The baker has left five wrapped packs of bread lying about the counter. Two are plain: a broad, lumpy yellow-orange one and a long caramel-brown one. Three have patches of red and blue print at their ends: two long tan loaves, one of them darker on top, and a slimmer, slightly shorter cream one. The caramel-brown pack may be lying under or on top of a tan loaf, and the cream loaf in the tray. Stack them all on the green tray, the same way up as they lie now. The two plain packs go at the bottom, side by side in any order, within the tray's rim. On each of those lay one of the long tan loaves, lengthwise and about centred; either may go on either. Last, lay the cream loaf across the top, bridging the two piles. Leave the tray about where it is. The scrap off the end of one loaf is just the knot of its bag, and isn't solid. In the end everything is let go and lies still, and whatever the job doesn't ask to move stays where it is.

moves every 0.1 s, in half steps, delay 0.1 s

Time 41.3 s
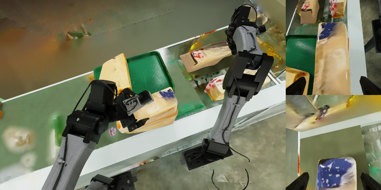C563 R608665402550576542520537409091 L489635305559570540541517410091

R515444490512510495500 L494512515501494511500
R513446489511508497500 L494512515502494509500
R513446489511508497500 L494512515502494509500
R513446489511508497500 L494512515502494509500
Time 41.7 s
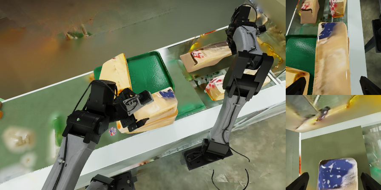C563 R608665402551575542520538409091 L488635305559570540541517410091

R513446489511508497500 L494510515502494509500
R514448487509508496500 L494508515502494509500
R512448487509508496500 L494508515502494509500
R512450487509508496500 L496506514500496506500
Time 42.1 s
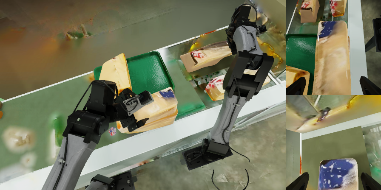C563 R608664402551575543520538410091 L488635305558571540541517410091

R511456489507506498500 L496506514500496506500
R511458489507506498500 L496506514500496506500
R511460489507506498500 L496504514500496506500
R511460489507506498500 L497502512503496505500
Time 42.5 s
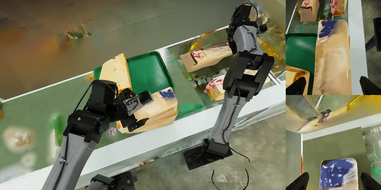C563 R608663402552574543519539410091 L488636305557571540541517410091

R511460489507506498500 L497502512503496505500
R511460489507506498500 L497502512503496505500
R511460489507506498500 L497502512503496505500
R511464489505506497500 L497502512503496505500
R509476490 L497502512503496505500
R504494493 L497500510
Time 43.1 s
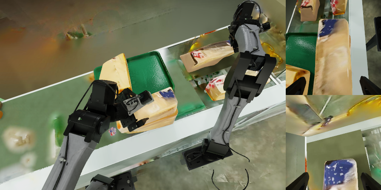C563 R610658401553572545518542411091 L488636305556572541541518411091

R501504496 L499498510
R501506496 L500496508
R499506496 L502496507
R499506496 L502496507
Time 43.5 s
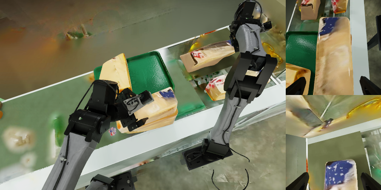C563 R610657401554571545517542411091 L487637306555573541542519411091

R499506496 L502496507
R499506496 L500496506
R499506496 L500496506
R499506496 L497502512498498499500
R499506498 L491508516496496501500
R499506498 L493510517496496501500
R501504498 L494506515
R500504500 L494498513
L495494511
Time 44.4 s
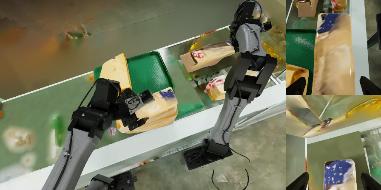C563 R610657401554572544517542411091 L488640306554575539542516411091

L496512515496496501500
L496530522489496503500
L498546524482496504500
L498550524482496504500
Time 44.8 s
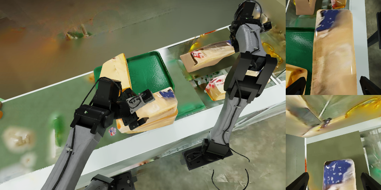C563 R610658400554572543517541410091 L488644308553578534541512410091

L498546522482496504500
L496546522484496504500
R501504502 L495530517489496501500
R500508500 L494514515
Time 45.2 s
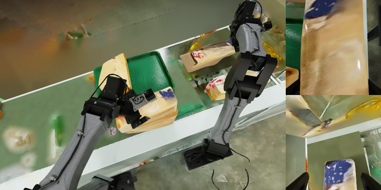C563 R610657401554572544517542411091 L489653309551582526541503409092

R500508500 L492500512500496500460
R500510500 L492500512500496500460
R500508500 L492500512500496500460
R500508500 L492500512500496500460
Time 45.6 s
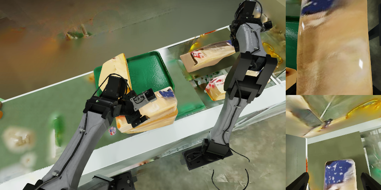C563 R610657401554572544517542411091 L489653309551582526541503409085

R500508500 L488512505495496503460
R500508500 L484524498490494508460
R500510500 L484522498490494506460
R500508500 L484522498490494506490
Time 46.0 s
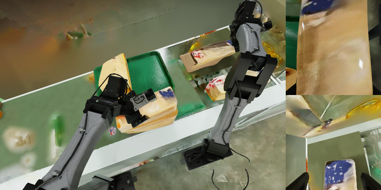C563 R610657401554572544517542411091 L488653309551582525541503409084

R500508500 L484522498490494506490
R500508500 L484522498490494506490
R500508500 L484522498490494506490
R500508500 L484522498490494506490
R500508500 L484520498490496506490
R500508500 L484520498490496506490
R500508500 L486520498492496506490
R500508500 L486520496492496506490
R500508500 L486520496492496506490
R500508500 L486520496492496506490
R500508500 L486520496492496506490
R500508500 L486520496492496506490
R500508500 L486520496492496506490
R500508500 L486520496492496506490
R500508500 L486520496492496506490
R500508500 L486520496492496506490
R500508500 L486520496492496506490
R500506500 L486520496492496506490
L486520496492496506490
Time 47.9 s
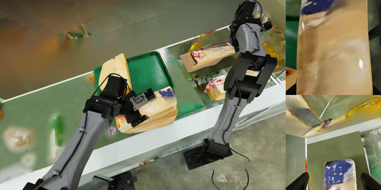C563 R610657401554572544517541411091 L488653309551582525541503409084

L486520496492496506490
L486520496490496506490
L499470502501500498490
L514422508511504489490
L507396512511498491490
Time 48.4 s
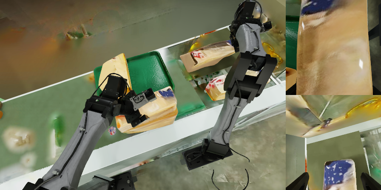C563 R610657401554572544517541411091 L488653309551583525541502409084

L504374518513492491490
L491370541517476492490
L479382556514462493490
L459404574511444497490
